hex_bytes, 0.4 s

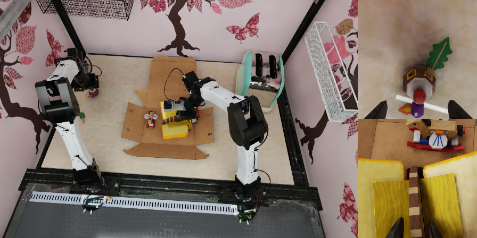R 12 842 491, -50 86 -11, -17 2 98, 29. L -435 859 669, -5 97 25, 98 0 20, 69. Camera 915, 2 87 50, 100 -2 0

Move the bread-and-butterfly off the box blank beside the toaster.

8058058038067FC804F998008008008008008003B9
